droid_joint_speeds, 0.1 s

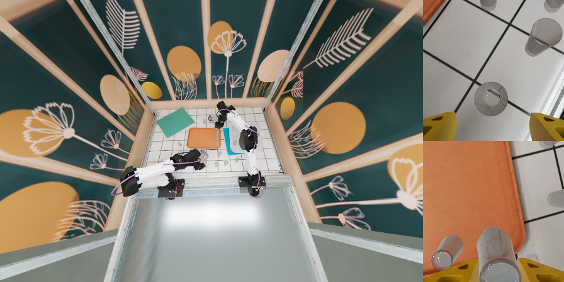R joints 26 129 122 -65 -15 -50, 449 -63 130, 18 35 -92, 96 -25 10, 25. L joints -60 61 36 -29 0 0, 139 63 101, 29 -51 -81, -87 -50 0, 51. Camera -167 -11 946, 49 0 -87, -3 -100 -2

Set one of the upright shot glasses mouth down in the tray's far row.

[0.05, 0.09, 0.11, -0.01, 0.02, 0.03, 0.89, 0.00, 0.00, 0.00, 0.00, 0.00, 0.00, 0.44]
